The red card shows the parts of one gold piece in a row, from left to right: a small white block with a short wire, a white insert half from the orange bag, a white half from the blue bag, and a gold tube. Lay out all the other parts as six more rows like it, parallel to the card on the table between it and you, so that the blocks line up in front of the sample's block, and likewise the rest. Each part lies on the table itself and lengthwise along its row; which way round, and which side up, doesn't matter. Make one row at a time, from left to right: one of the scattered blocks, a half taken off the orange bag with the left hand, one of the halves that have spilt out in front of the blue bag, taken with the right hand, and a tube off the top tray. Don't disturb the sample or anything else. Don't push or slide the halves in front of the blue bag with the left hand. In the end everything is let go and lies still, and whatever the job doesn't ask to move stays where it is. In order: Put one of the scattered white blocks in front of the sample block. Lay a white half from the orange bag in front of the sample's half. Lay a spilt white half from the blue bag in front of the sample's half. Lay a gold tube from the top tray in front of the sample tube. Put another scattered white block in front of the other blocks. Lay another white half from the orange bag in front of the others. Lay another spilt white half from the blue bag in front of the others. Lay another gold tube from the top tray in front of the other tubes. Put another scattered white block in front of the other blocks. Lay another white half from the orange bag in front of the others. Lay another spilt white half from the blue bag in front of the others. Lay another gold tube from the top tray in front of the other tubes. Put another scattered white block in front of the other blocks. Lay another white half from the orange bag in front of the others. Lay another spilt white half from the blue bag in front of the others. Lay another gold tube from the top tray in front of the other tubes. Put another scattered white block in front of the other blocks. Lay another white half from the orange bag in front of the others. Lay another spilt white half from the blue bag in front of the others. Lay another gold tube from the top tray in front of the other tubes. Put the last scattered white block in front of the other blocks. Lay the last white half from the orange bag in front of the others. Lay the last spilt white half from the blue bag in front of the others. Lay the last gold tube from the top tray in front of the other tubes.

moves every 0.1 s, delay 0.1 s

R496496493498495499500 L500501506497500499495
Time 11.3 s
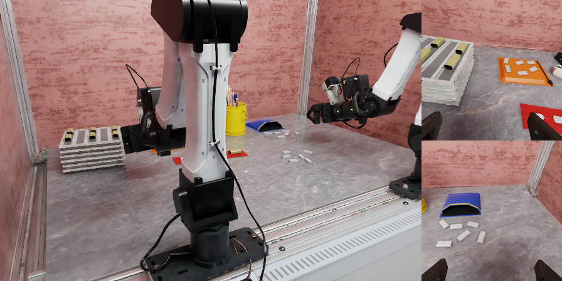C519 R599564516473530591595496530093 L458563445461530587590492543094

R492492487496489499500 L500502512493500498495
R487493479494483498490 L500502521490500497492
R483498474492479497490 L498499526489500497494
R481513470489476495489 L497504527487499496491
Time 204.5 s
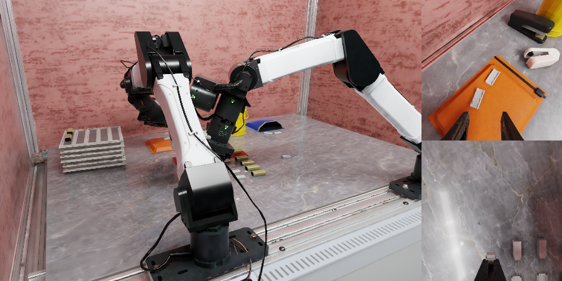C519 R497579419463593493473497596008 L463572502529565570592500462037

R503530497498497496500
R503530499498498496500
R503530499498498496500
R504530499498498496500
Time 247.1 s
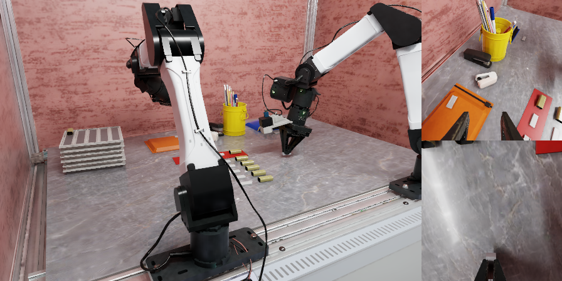C519 R560584474476597494477501597008 L481551493552549570581498441037

R502477501 L485483524507494498500
R502481500 L486483522507494499500
R502482501 L487484519507495499500
R501482502 L488485517506495500500
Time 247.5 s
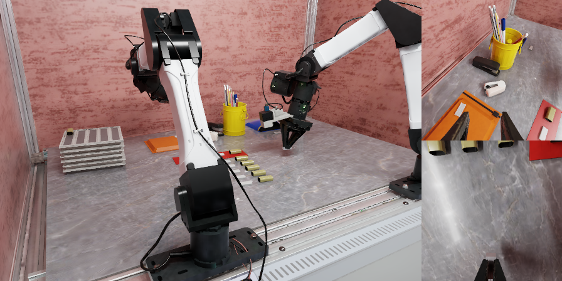C519 R561580473476597493477501597008 L479549498550545574583497445037

R500483502502500503500 L488486517506495501500
R500484503502500503500 L488486516506495501500
R500484503502500503500 L488487516506495501500
R500485503502500502500 L488487515506495501500
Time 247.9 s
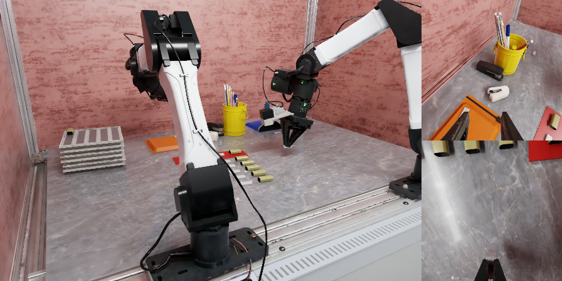C519 R561579473476597493477502597008 L478548501549542576585496447037

R499485502502500503500 L489488513505496502500
R499486503502500503500 L490489511505496502500
R499487503502500503500 L491489509505497503500
R499488503502500503500 L491490508504497503500
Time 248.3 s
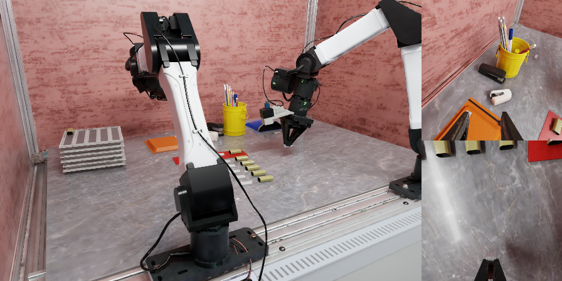C519 R561578473476597493477502597008 L477547503549541577585496448037

R499488503502500503500 L491491508504497503500
R499489503502500503500 L491491508504497503500
R499493502 L492493506503497503500
R500498501 L494496504502498502500
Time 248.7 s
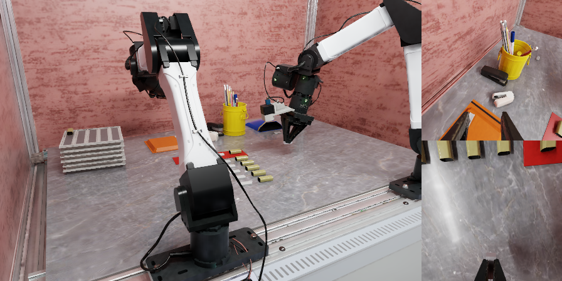C519 R560575473474596494477500597008 L476545504548540579586498449037

R500501500 L496498502
L498500501
hold
hold
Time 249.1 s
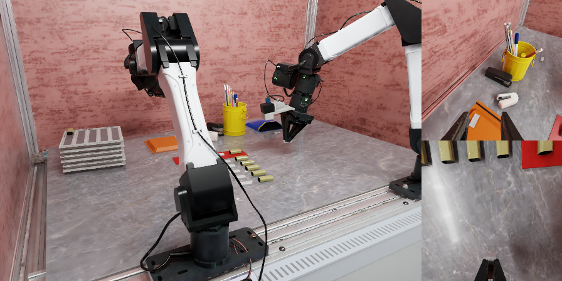C519 R560575473474596495477499597008 L475544505546539580587500450037

hold
R495502494
R489502488500499499500
R480503478
R473503471
R470505468500500499500
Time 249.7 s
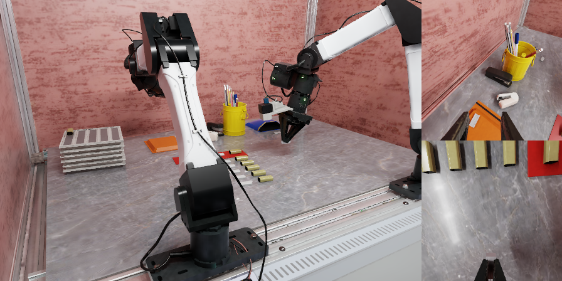C519 R557574469473596493475500597008 L475545505546539580587500450037

R469507471
R469510473501502498500
R469511474501503498500
R468510474502503498500
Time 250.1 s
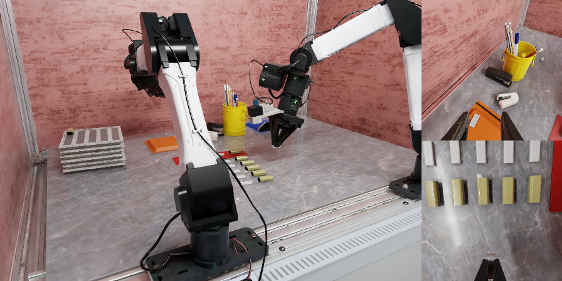C519 R548574458473596492472501596008 L475545505546539580587500450037

R468509474502503498500
R468509474502503499500
R468510473502503499500
R469511473502503498500
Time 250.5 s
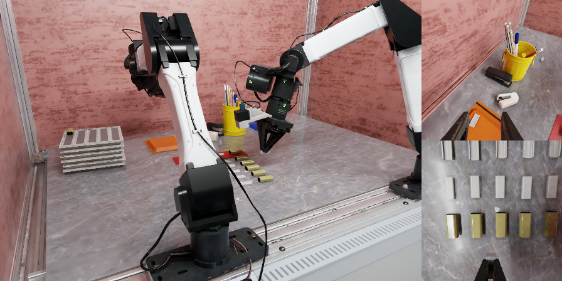C519 R538574448473596491471500596008 L475545505546539580587500450037

R468511473502503498500
R469511472502503498500
R472511471501503498500
R473512470501502497500
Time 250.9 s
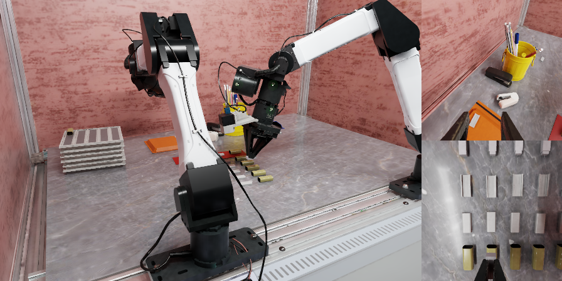C519 R527575438472596491470500595008 L475545505546539580587500450037

R473513470502502497500
R472513470502502496500
R473514469502502496500
R474514470502502496500
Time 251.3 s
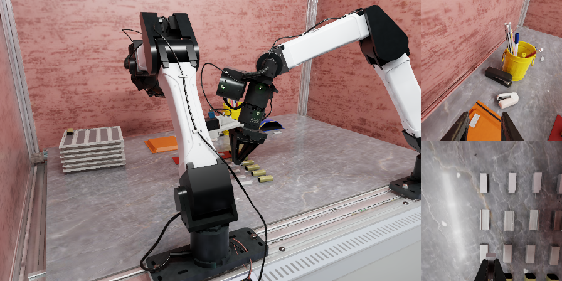C519 R517575428472595491468500595008 L475545505546539580587500450037

R476516470502502496500
R476518470502502496500
R478519472502502496500
R486519480503503495500
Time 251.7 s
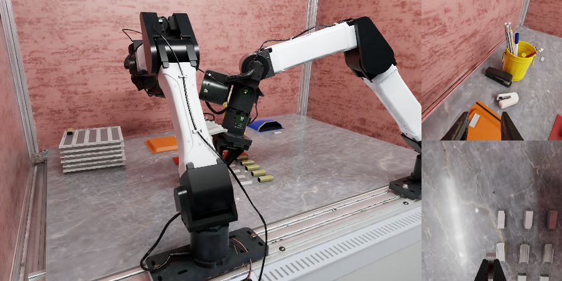C519 R506575417471595490467500594008 L475545505546539580587500450037

R491521484503503495500
R493522487503503495500
R491523488503502496500
R494522490503501496500
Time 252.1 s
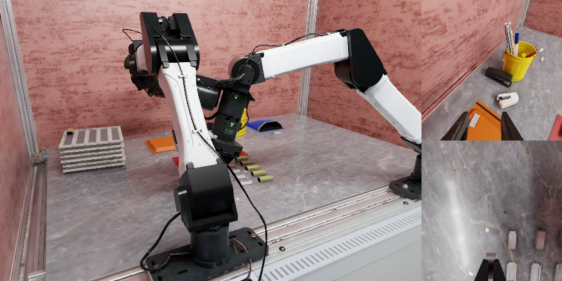C519 R501577412472595490468500595008 L475545505546539580587500450037

R499524493503501496500
R501524496503501497500
R501525498503501497500
R500526498503501498500
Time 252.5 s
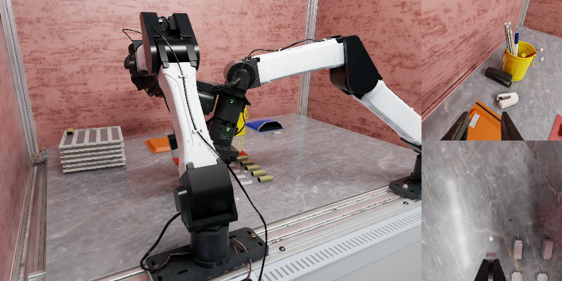C519 R500579410473596490468501595008 L475545505546539580587500450037

R501528499502501497500
R502530501502502497500
R501529502502502498500
R501528502502502498500
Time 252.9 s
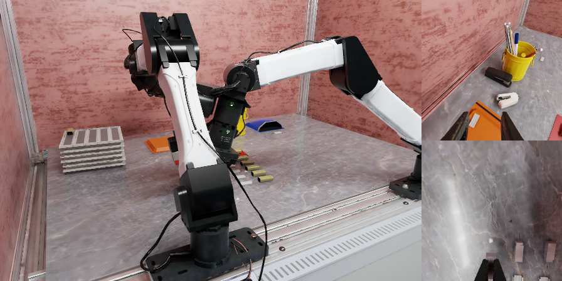C519 R500581410473596490468501595008 L475545505546539580587500450037

R500523502502501498500
R498518501
R499517500
R499517500
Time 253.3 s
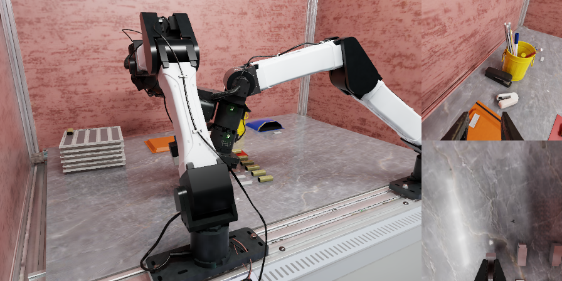C519 R501583410474596490468501595008 L475545505546539580587500450037

R499517500
R499516501
R500511501
R500505501
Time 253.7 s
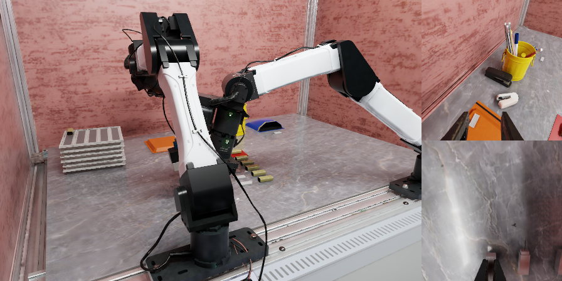C519 R501587410475596491468500595008 L475545505546539580587500450037

hold
hold
R502500499
R502499499
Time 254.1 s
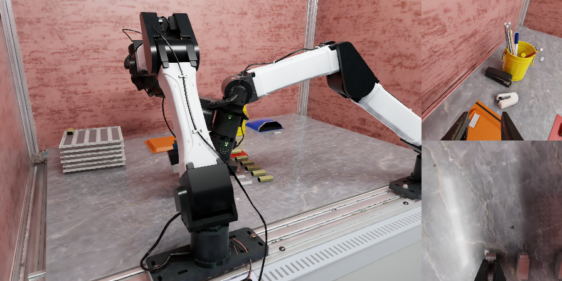C519 R500588411475597492469499595008 L475545505546539580587500450037

R501499499
R501499498
R501499499
R501499499
R501499499
R501499499
R501498498500500500525
R502497498500500500525
R502486499500500500516
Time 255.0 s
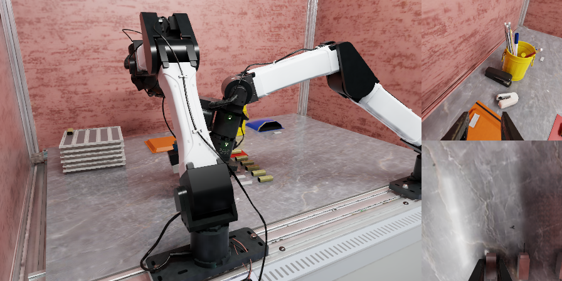C519 R500588411475597492469499595025 L475545505546539580587500450037

R501474500
R504465509500501502500
R506459517499501504500
R513465529499502505500
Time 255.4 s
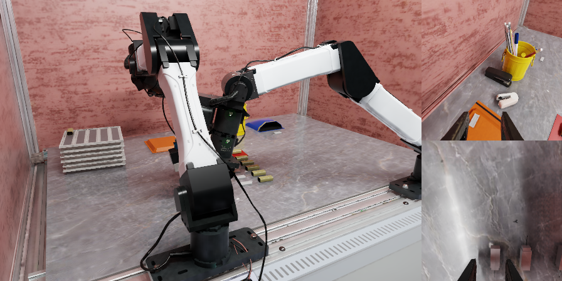C519 R502585410477597492469500595033 L475545505546539580587500450037

R516468537499502507500
R515473544498502509500
R509477543498501511500
R506480540498500512500
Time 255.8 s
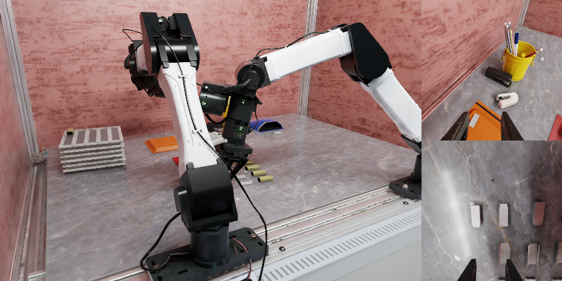C519 R511581421478597493472501596033 L475545505546539580587500450037

R506481537498499512500
R507481537499498512500
R507480538499498512500
R507480539499498512500
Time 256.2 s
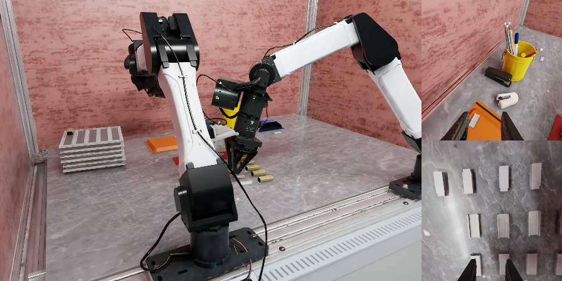C519 R518581433475596492474501597033 L475545505546539580587500450037

R507480539499499512500
R509482538499498512500
R509482538499498512500
R510482538500498512500
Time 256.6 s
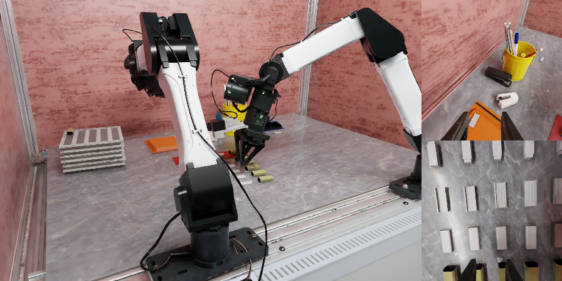C519 R524580445470595491476502597033 L475545505546539580587500450037

R510482538500498512500
R511482538500498511500
R511483538500498511500
R511484538500498511500 L501505503499500501500
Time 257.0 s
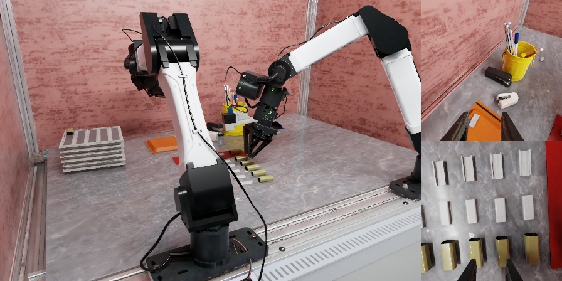C519 R530580457465593490478502598033 L475545505546539580587500450037

R513484538500498511500 L501510505
R513484538501498511500 L501517508497500502500
R513483538501497511500 L500518510497500503500
R513483537501497511500 L499518512497500504500
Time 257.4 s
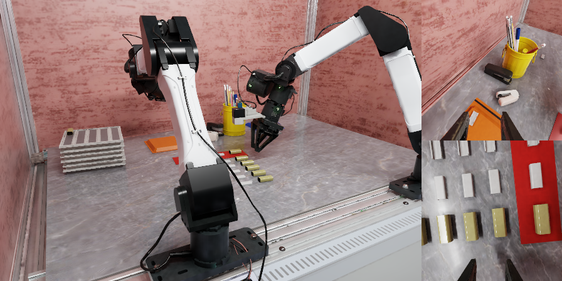C519 R536580470461592490481502598033 L474549505546541578587497450037

R514483537501497510500 L499518512498499505500
R515484537501497510505 L501520513498499505500
R515485537501497510505 L503521513497500505500
R515486537501498509500 L503521515497500505500
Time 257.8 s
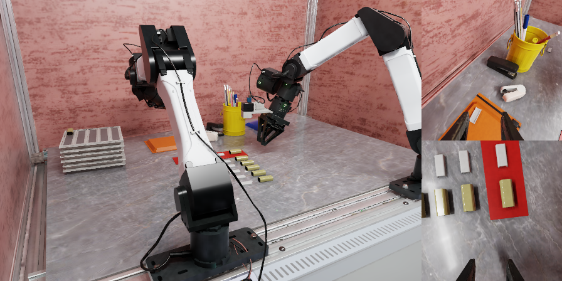C519 R543579482456589490482502598036 L473557508545545577587497451037

R515487537500498509500 L502521514497500506500
R514488537500497508500 L502522513497500506500
R515491538499497508500 L502523512497500506500
R517495536499497507500 L503523512497500505500
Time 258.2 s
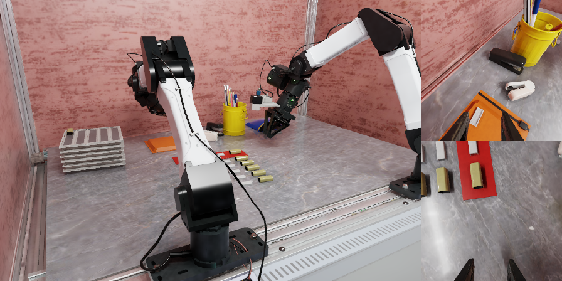C519 R549576494451587492483500599037 L473564511545549575587497450037

R518496535498498507500 L503523512497499505500
R518495535498498507500 L503522512497499505500
R518494535499498507500 L503522511497500505500
R518494535499498507500 L502520510498500505500
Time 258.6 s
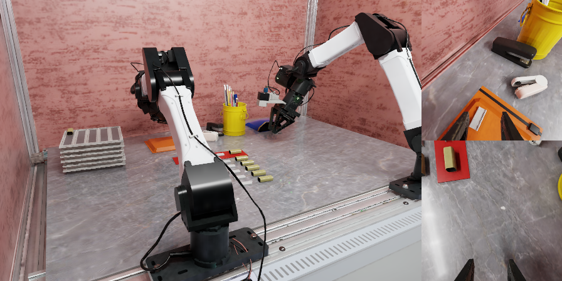C519 R555576506447585492485500599037 L474573514543553573587497451037

R519495534498498507500 L502519509498500505500
R519495535498498507500 L502516507498500505500
R520496534498498507500 L502514506499500504500
R519496531498498506500 L503510505500500504500
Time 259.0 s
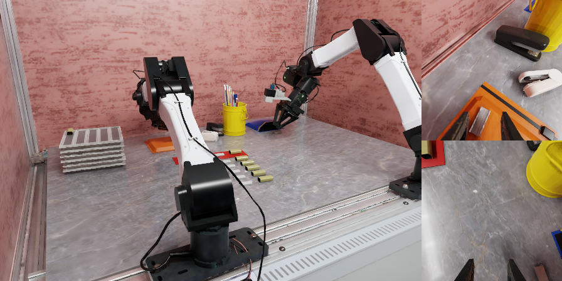C519 R562576519443582493486498599037 L473580516542556571587497451037

R517495527497498506500 L503508504500500503500
R513496520497498506500 L503506505501500503500
R511496514497498506500 L502506505501500503500
R510497510497498505500 L501505505501500503500
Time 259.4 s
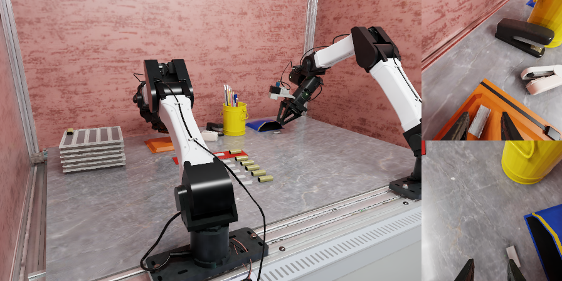C519 R567576529441580494487498599037 L473582515542557570587497451037

R508496511497499505500 L501504505502500503500
R507496510498499505500 L500502506502500503500
R507497508498499504500 L500501506503500503500
R507497507497499504500 L499502506502500503500
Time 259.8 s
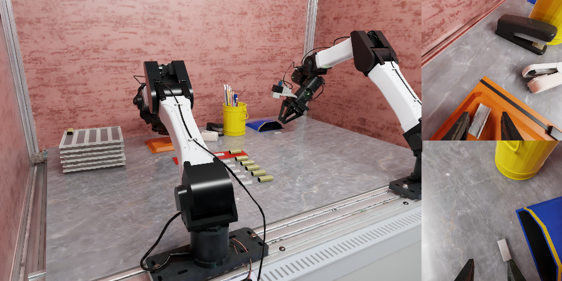C519 R569576533439579493486498599037 L473584515542558570587496451037

R506497508498499504500 L497502507503500503500
R506498508498500505500 L496503507502500503500
R507498506497500504500 L496502506502500503500
R505497504498500504500 L498500506502500503500
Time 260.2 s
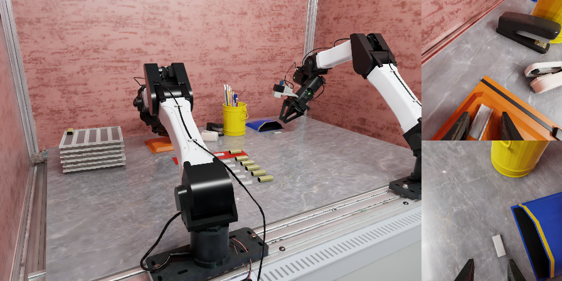C519 R571576535438578493486499599037 L473585516542557570587497451037

R503497503498500504500 L499500504
R502497500498500504500 L499500504
R502497500498500504500 L499500504
R502497500498500503500 L500500503
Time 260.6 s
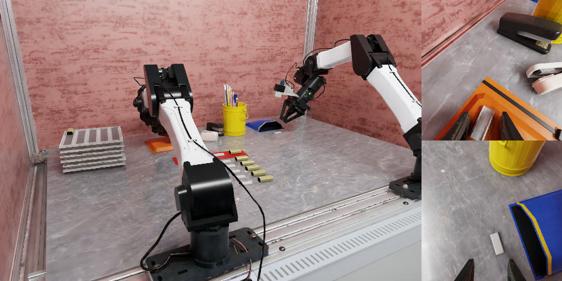C519 R571576536438578493486499599037 L473585517542557571587498450037

R502498500498500503500 L500500502
R502498501498500503500
R501499501 L498500501
L498500501
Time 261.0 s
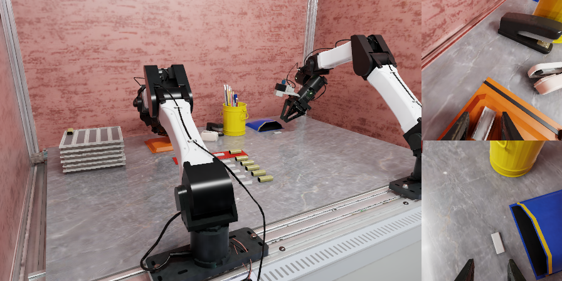C519 R571575536436576491487500599037 L472585517541557571587499450037

hold
hold
hold
hold
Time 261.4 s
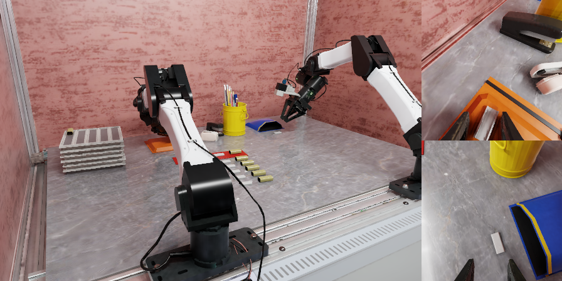C519 R571575536435576491486500599037 L472585517540558571587500451037

L501500500500501500471
L500501500500501500471
L501502500500501499484
L501503499500500499495
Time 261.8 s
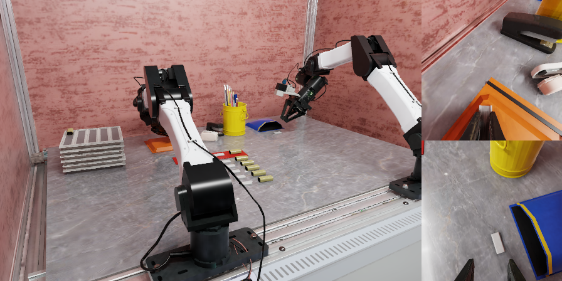C519 R571575536436576491486500599037 L472585518540558571587501451013

R494505501 L502502499
R488510502501499499500 L502501499
R483515503 L502493498499500499504
R478518501 L501485498
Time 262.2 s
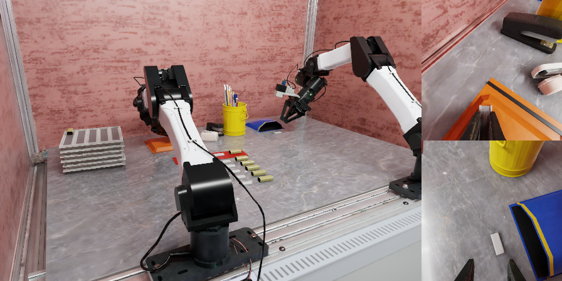C519 R571577536436576490486501599037 L472585518540558571587501451013

R480518502 L501476498
R486516504 L501470499
R493514505 L501468499
R497514505 L502470497
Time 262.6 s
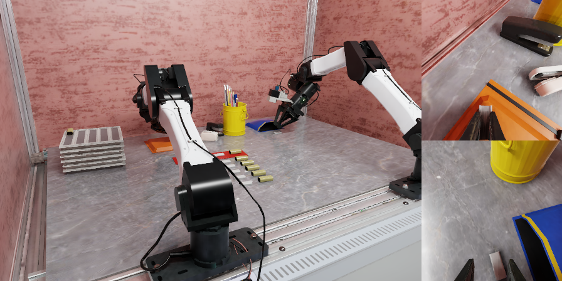C519 R565581536435576489484501599037 L472582518540558571587500451013

R499512503 L502472494
R499512502 L502470494
R500513500 L502467494
R502514500 L502466495503500500500
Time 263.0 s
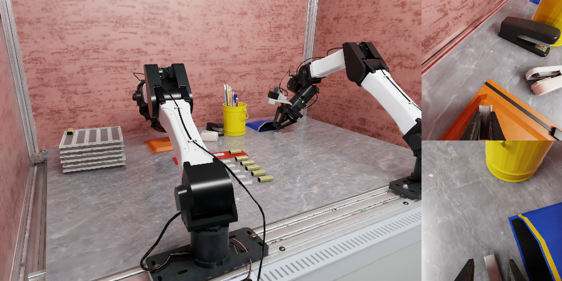C519 R564583537435575491485499599037 L472582517541560569587498451013

R504515501 L502466495504500500500
R506515502 L502467495504500500500
R506514502 L502469496504501501500
R504510502 L501468499505501501500
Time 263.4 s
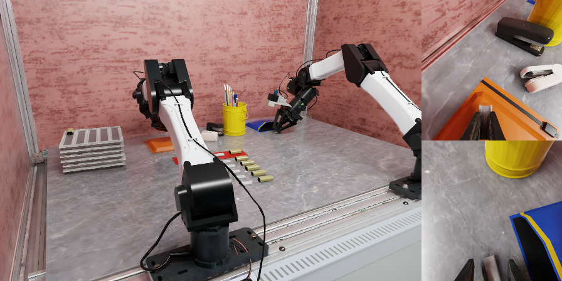C519 R564586537435576490485500599037 L473580515541560568587497451013

R504506502 L501468500505501501500
R504504502 L501469500505501501500
R504504503 L502469500505501501500
R504504502 L502469500505501501500
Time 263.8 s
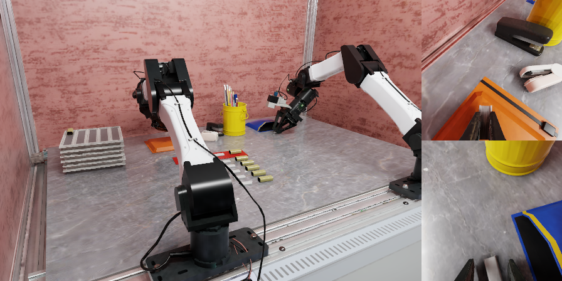C519 R564587537435576489485501599037 L473580515541560569587497451013

R504504502 L502471500504500501500
R504504501 L501479500503500500500
R503502501 L501492500
L501504499
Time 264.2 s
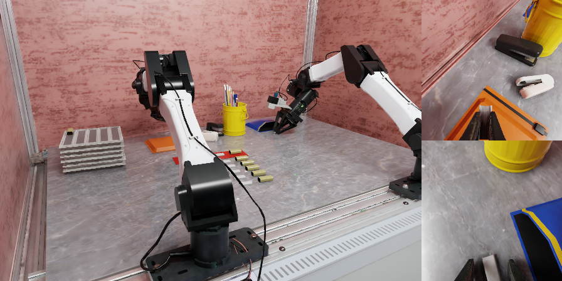C519 R565588537436576490485500599037 L473571515540557572587501451013

L502509499
L502509499
L501507500
L501506500
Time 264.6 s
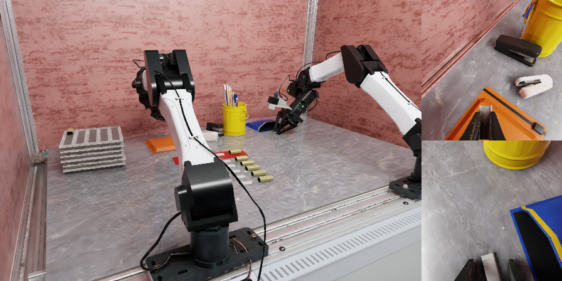C519 R565588538436577491485500599037 L473571515540558571587501451013

L500505500
L500505500
L500506500
L500506500
L500505500
R500500500500501500471 L503492493500502500500
